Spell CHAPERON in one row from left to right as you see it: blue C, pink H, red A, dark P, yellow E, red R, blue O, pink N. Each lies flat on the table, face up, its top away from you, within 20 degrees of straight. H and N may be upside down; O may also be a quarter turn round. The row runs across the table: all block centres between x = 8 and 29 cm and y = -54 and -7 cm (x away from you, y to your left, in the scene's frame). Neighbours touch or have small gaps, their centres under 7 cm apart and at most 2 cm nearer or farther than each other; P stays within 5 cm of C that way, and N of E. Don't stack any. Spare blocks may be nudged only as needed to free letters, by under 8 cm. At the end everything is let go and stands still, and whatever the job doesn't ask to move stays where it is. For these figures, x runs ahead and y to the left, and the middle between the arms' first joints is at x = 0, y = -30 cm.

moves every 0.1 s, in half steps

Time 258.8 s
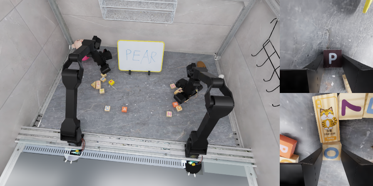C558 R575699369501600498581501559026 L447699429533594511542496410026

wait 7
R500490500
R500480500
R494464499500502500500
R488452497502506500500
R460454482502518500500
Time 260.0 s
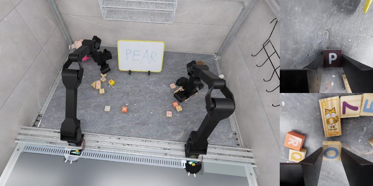C558 R573692367501600497583501556026 L447699429533594511542496410026

R437462466502532500500
R411480450500542500500
R400492445500548500500
R394498442500550502500
R396498441502550500500
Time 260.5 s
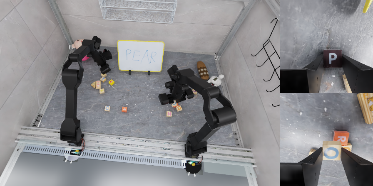C558 R550689354502600497598499521026 L447699429533594511542496410026

R404508445502548500500
R409518448502546500500
R437534466502532500500
R458540480502520502500
R483536494500508502500 L498490498
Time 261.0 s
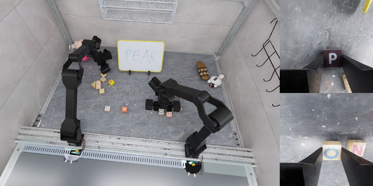C558 R534696344502600498600498493026 L447699429533594511542496410026

R492526501 L496480498
R498514502500500500514 L497464490500498500490
R500506500500498500514 L498454482500494500490
R498500502502500500510 L518458452500484500504
L537468424500474500500
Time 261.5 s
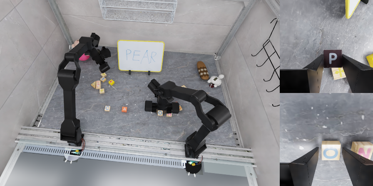C558 R534699344502600498600498492039 L448689423531594514549497413026

R498488502 L559486400500464500500
R500478502 L566494393500460500500
R505466506500498502500 L572502387500458500500
R509456509500496500500 L572502387500458500500
R532458523502486500505 L570502385500458500500
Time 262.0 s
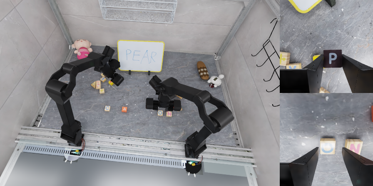C558 R536692345502600498600498494040 L465687395522594525576499435026

R554466535502480502505 L570502385500456500500
R577482547500472502500 L568502385500456500500
R583492554500470500500 L570500387500458500500
R579496551502472500500 L570502387500458500500
R568496544502474500500 L570504385500458500500
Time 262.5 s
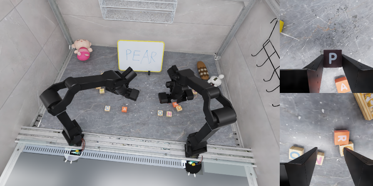C558 R554689356501600497599499517044 L483687367509594533594503467026

R545498528500484500500 L566514391500460500500
R524498516500490500500 L561524400500462500500
R507498507 L542538432500474500500
R500498504 L526546455500484500500
L510540483500492500500
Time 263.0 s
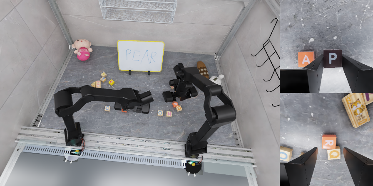C558 R559689359501600497597500523044 L493694350500593536599504489026

L503530494
L498516500500500500514
L498508500500500500514
L500504498500500500509
hold
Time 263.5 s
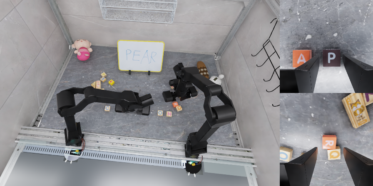C558 R559689359501600497597500523044 L494698349500593536599504490040

hold
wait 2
R500510502 L498490500
R498522502 L500482500
R496536502500502500500 L497468506498502500500
R496546500 L493456515498504500500
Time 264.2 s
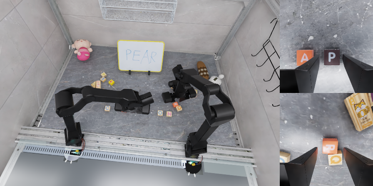C558 R558694360501600498597500522044 L493693349500594535599504490039

R498540500 L470460543492514501500
R500530498 L452468567486522501500
R500516498500500500475 L434482589480530504500
R500510498500500500475 L427492599478534504500
R498504500500500500488 L421496606478536506500
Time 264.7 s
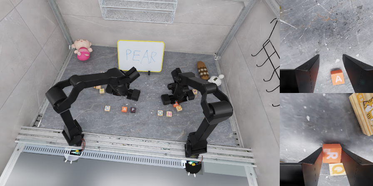C558 R558699360501600498598500522026 L479688369504598519595503468039

R500502498498500500494 L421498606479536508500
R502502498498500500494 L421496604479536510500
R500502500500500500494 L421496604479536510500
R500500500500500500504 L430496593483532510500
L440496584485528507500
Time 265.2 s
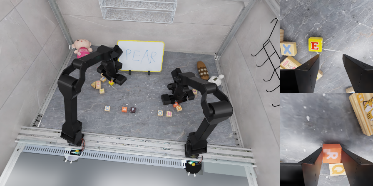C558 R558699360501600498598500522026 L460688394500600500581500442039

L465498552490518505500
L481498528496510502500
L495500511
L498500504
hold
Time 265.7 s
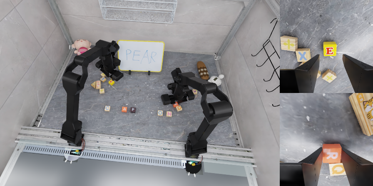C558 R558699360501600498598500522026 L457688399498600496577499437039

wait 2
R500490500 L498512500
R500480500 L500524500500498500500
R494464499502494500500 L502534500
R488452497502490500500 L500542500500496500500
R463454487500466500500 L498540500
